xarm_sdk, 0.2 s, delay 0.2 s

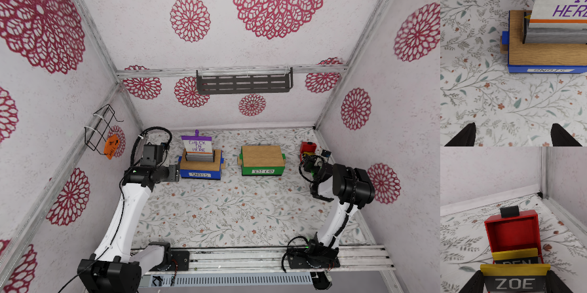R 462 -437 67, 97 -15 -20, -19 -97 -18, 57. L 297 278 229, 57 -5 -82, -9 -100 0, 72. Camera -115 52 888, 64 1 -77, -2 -100 -3
right.set_servo_cartesian([462.5, -436.5, 67.1, -138.8, -74.5, -51.2])
right.set_gripper_position(523)
left.set_servo_cartesian([297.4, 278.3, 229.0, -179.9, -34.9, -5.1])
left.set_gripper_position(660)

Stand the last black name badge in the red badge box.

right.set_servo_cartesian([461.7, -435.6, 58.5, -139.6, -73.1, -50.3])
right.set_gripper_position(465)
left.set_servo_cartesian([297.3, 278.3, 229.1, -179.9, -34.9, -5.1])
left.set_gripper_position(659)
